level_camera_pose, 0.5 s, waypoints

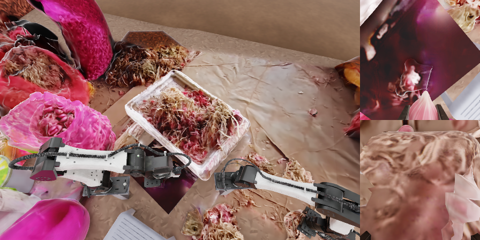R 628 1082 20, 5 99 13, -59 13 -79, 79. L -97 810 180, 20 98 2, 7 0 -100, 26. Camera 1244, -1 86 50, 100 1 0
R657770255505599513441513421079 L476703295520598502507500400026

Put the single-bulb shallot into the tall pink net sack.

R650767259510599506448510415073 L463693308516598511526506404022
